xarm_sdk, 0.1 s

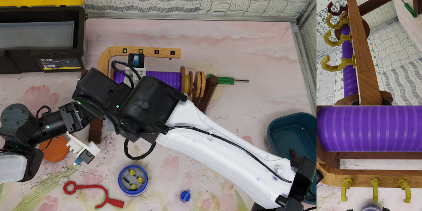R 269 13 244, 49 2 -87, -3 -100 -4, 25. L 311 96 175, 41 -91 1, 41 17 -90, 19. Camera -3 -11 843, 43 -4 -90, -1 -100 4
right.set_servo_cartesian([269.3, 12.6, 243.5, -177.2, -29.2, -2.9])
right.set_gripper_position(246)
left.set_servo_cartesian([310.6, 95.8, 175.2, -89.1, 26.0, -155.6])
left.set_gripper_position(181)

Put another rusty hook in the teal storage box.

right.set_servo_cartesian([258.2, -30.9, 242.3, -181.2, -32.5, -2.0])
right.set_gripper_position(248)
left.set_gripper_position(0)
